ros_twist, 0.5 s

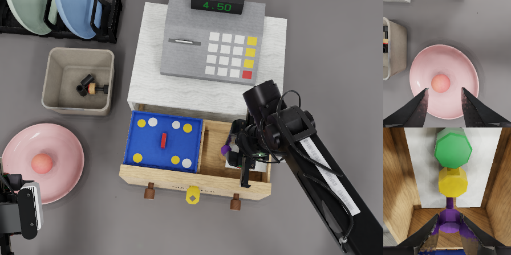R 339 -77 125, 2 38 -93, -100 7 0, 22. L 215 302 201, 41 -17 -90, -91 -11 -40, 32. Camera 160 5 907, 28 0 -96, 6 -100 2

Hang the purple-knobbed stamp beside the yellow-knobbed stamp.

right_twist: {linear: {x: -0.002, y: -0.021, z: -0.004}, angular: {x: 0.00, y: 0.00, z: 0.00}}
right_gripper: {position: 0.000}
left_twist: {linear: {x: 0.000, y: 0.000, z: 0.000}, angular: {x: 0.00, y: 0.00, z: 0.00}}
left_gripper: {position: 0.032}
